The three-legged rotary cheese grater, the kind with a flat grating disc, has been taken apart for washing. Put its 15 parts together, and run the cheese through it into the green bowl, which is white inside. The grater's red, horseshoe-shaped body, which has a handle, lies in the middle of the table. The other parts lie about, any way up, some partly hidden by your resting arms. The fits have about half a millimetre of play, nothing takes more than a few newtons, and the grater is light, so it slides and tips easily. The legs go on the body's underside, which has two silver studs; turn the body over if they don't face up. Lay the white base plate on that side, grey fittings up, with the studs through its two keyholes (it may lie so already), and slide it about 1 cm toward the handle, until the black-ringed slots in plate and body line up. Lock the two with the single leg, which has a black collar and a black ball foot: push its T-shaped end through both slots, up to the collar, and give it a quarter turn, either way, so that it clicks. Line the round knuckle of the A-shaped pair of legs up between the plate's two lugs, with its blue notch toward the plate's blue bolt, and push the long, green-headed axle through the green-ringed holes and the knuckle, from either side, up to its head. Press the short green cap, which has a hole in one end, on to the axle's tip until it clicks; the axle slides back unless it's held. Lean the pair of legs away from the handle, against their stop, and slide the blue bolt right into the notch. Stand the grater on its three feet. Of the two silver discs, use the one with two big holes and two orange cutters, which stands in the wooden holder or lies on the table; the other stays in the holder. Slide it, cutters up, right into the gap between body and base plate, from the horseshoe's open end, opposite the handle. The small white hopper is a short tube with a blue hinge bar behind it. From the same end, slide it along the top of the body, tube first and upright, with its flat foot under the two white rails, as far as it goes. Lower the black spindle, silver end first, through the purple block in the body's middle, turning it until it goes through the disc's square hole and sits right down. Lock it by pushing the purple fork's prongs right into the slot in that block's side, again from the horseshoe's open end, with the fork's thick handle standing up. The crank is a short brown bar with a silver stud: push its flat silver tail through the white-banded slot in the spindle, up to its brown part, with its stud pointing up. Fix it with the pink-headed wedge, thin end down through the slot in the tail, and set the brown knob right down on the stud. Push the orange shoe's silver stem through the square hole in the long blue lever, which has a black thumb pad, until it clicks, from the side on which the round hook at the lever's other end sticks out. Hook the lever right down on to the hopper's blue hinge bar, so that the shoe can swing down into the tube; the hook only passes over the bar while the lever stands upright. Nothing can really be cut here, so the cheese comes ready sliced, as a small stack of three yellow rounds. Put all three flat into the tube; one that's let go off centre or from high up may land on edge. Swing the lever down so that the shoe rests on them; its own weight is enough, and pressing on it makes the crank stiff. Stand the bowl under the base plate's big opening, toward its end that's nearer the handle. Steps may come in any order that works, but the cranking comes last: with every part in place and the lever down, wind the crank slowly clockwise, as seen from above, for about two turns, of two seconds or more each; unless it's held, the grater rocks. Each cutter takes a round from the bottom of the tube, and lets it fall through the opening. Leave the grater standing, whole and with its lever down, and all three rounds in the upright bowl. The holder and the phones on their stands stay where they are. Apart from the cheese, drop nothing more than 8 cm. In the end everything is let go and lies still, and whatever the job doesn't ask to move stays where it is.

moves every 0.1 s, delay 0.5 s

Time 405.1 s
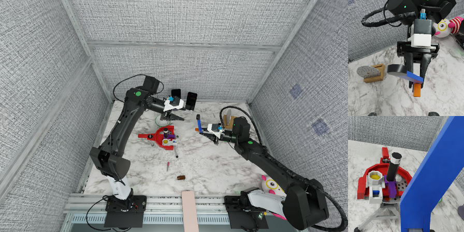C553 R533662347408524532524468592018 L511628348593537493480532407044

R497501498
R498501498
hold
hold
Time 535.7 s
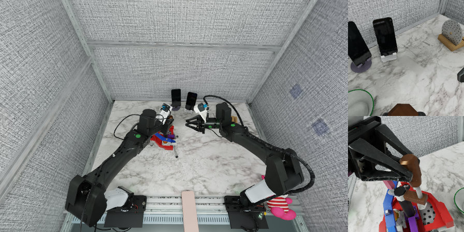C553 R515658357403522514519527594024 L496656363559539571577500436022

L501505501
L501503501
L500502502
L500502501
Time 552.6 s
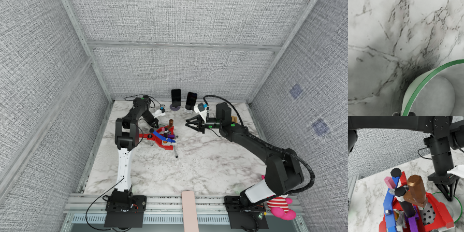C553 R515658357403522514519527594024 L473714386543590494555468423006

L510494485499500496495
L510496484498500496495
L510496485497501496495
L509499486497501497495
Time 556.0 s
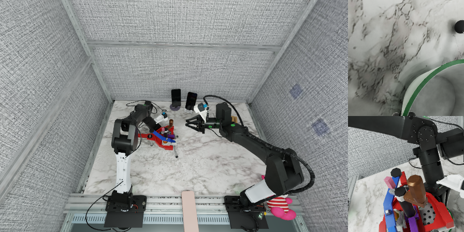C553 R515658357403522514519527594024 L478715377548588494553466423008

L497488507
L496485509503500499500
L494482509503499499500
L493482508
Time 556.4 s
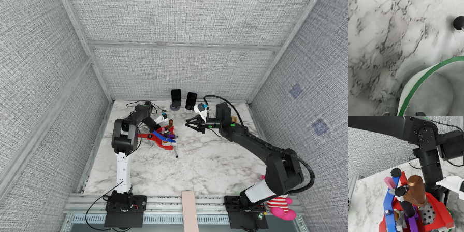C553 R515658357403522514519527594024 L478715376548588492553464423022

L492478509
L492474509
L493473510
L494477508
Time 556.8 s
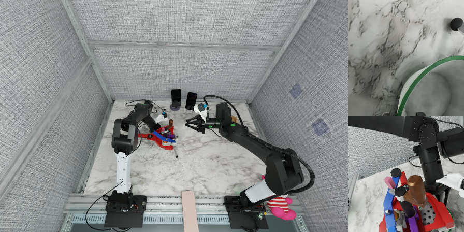C553 R515658357403522514519527594024 L477713376548587492553464423022

L494483505499499500500
L494487504497497500500
L491492499492492499500
L488495495488487499500
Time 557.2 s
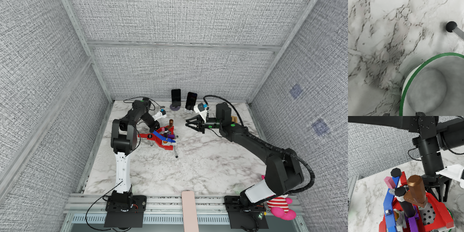C553 R515658357403522514519527594024 L475707379548587494553466422022

L486497491485483498500
L486497490483481498500
L491497493488485498500
L492499492487486499500
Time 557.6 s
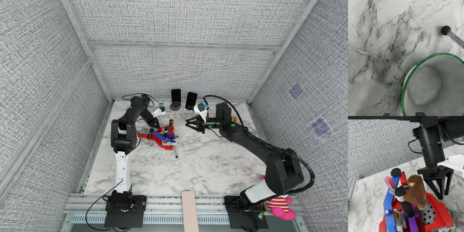C553 R515658357403522514519527594024 L474703380549587493554463424022

L493500492487487499500
L493501491487487499500
L493501493490490499500
L494500493490490499500
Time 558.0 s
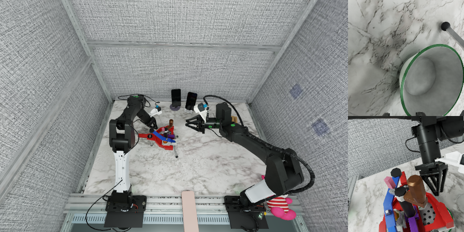C553 R515658357403522514519527594024 L470702377552584488563453438022

L494500492489490499500
L493501491488489499500
L492502491489489500500
L494501493491492500500
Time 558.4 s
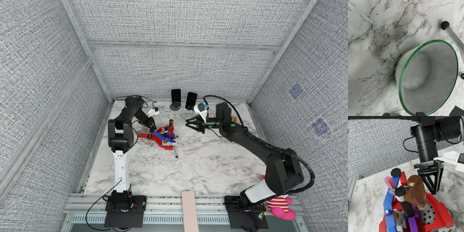C553 R515658357403522514519527594024 L468703376555582485568446450022

L497500495494494500500
L499499497496496500500
L499499498497497500500
L498499498498497501500
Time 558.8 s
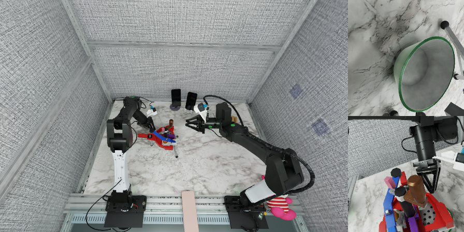C553 R515658357403522514519527594024 L467703374557580483570441460022

L498499498498498501500
L498500498
L499499498
L499499499
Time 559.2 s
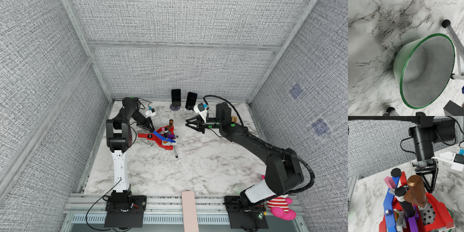C553 R515658357403522514519527594024 L466703373558579482571440464022

L499499499
hold
hold
hold
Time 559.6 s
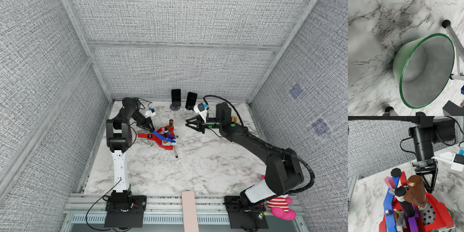C553 R515658357403522514519527594024 L466703373558579482572439466022

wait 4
R499505501496500502531 L497496502501500500520
R498509503491501504531 L495494505501500500520
R497515505486502506516 L490487508503501502511
R497521505481503508500 L486481512506502504500
R496523504479503508500 L486473512510505510500
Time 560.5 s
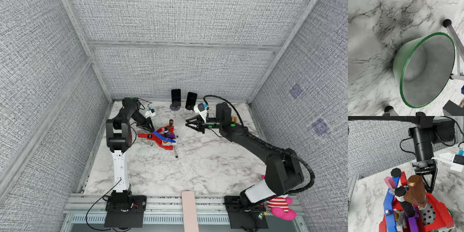C553 R515658357403522514519527594024 L466703373558579481572439467022

R496519504480503509500 L487468510513507514500
R495515505481503509500 L494461508517508516500
R495514504482503510500 L498454507521507517500
R495515505482503510500 L508450503523506515500
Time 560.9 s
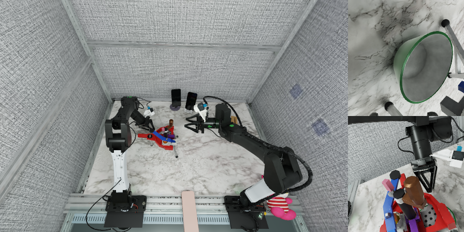C553 R514661359403519514520537591054 L464699375558580484573440467042

R496515504481503509500 L514451501523504513500
R496514505482503509500 L515456500523501510500
R496514504482503509500 L515463501522499509500
R496515504482504509500 L517464502523498508500
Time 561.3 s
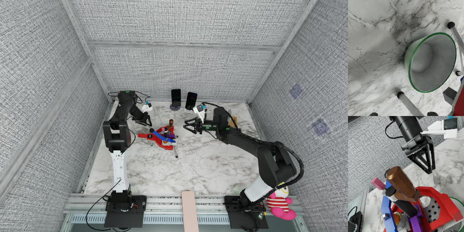C553 R513667361402516515521556580054 L460692377546588490578454458042

R496516504482504509500 L519460505525497506500
R497510503487503507500 L514467508522497504500
R497509504488504507500 L514464509523496502500
R497509505488504507500 L516463509524495501500
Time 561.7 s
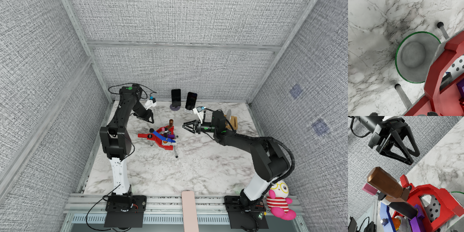C553 R512672363402511516519572567054 L466677372536593504580471447042

R498509504490504506500 L514468509521495501500
R498513505488504506500 L517462509523495499500
R498514506486505506500 L517459510524494497500
R498515506485505507500 L518464499522494497500
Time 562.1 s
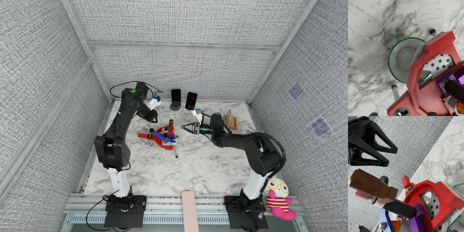C553 R511676364402508516516583554054 L471668369531593519581484444042

R498516506484506507500 L521466489521495496500
R499512505488505506500 L517471491517496497500
R499509504490505505500 L522476495514496497500
R499507504492504505500 L527481502512496497500
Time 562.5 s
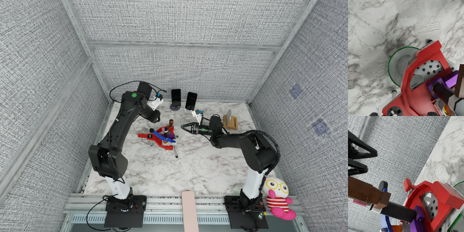C553 R510680365402505518512590543054 L475661366529590533583493445042

R499507504493504504500 L530488501510496498500
R500509503493504504500 L527488502509496497500
R500507503495504503500 L522485505510496497500
R499509504493504504500 L514484510510495497500
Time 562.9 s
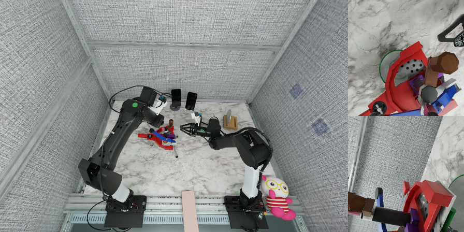C553 R509684366402504520509595529054 L481654358530586542584497445042

R499512504491504505500 L509484512510496497500
R499513505490504505500 L506484514510497496500
R499511505490504505500 L505484514510497496500
R499507505491505505500 L506484514510498496500
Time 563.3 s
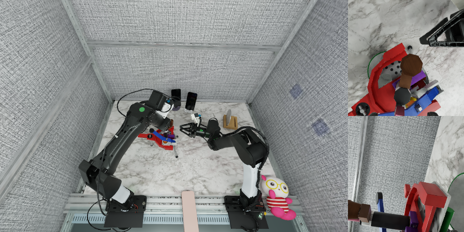C553 R509686367402502522507598521054 L489656354529586541584498445042

R499505505492505505500 L506484514510498496500
R499506505492505505500 L506485512509499497500
R500505505495504504500 L505488509507499497500
R500503504498503503500 L504492507505500498500
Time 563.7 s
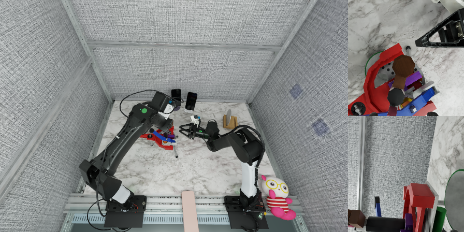C553 R508690368403502523504599510054 L490656353528586542585498447042

R500500503500503502500 L503494504503500499500
R500498503502503501500 L502497502
R500498503502502501500
R500498503502502501500
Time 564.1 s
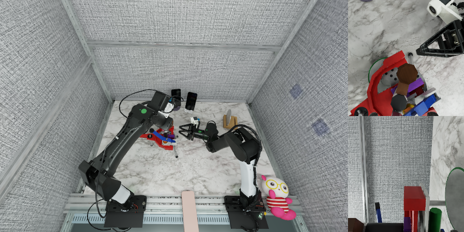C553 R508692369403501526501600500054 L491653356529583547585500448042

R500499502
hold
hold
hold
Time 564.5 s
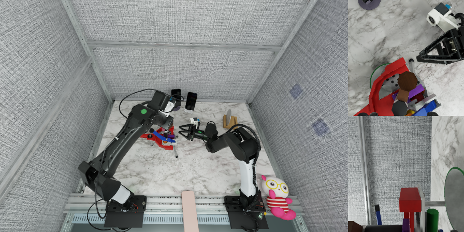C553 R508692369404501526500600499054 L492652357529582550586501448042

hold
hold
L500502500
L500502500
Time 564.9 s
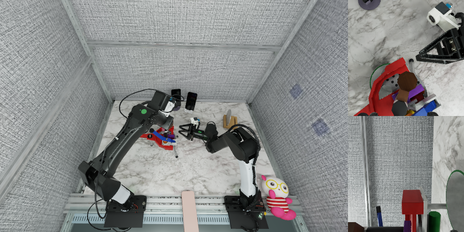C553 R508692369404499528500600501054 L492652357529582550586501448042

R490501503 L503511505
R482501506500501500500 L506518510
R478500508 L508522512
R480501508 L508527513
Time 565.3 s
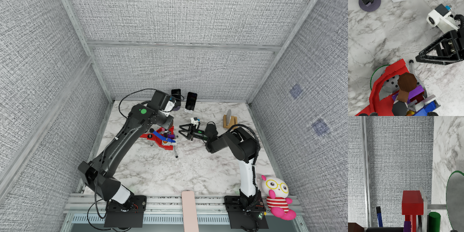C553 R508692370404499528499600501054 L492651357530581550586501448042

R486503509498502499500 L508527512
R489504509497502499500 L507523510499501501500
R492505507497502499500 L506519508
R492505505497501499500 L505518507
R492504505497501499500 L505518507
